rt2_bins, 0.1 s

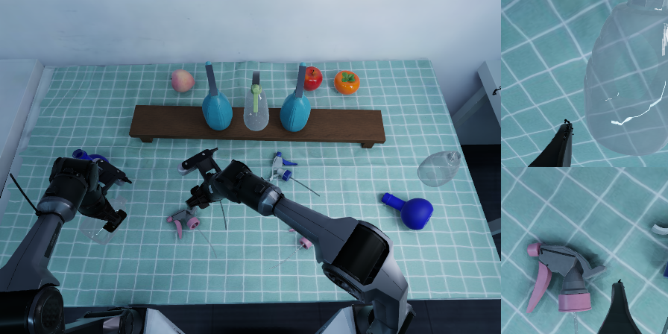R 305 101 112, 23 36 -90, 59 -79 -16, 46. L 248 369 121, -5 27 -96, -51 -83 -21, 98. Camera 22 -18 857, 43 1 -90, -1 -100 -2

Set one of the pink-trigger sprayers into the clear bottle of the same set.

0 123 133 127 126 132 131 140 128 128 128 128 128 128 0
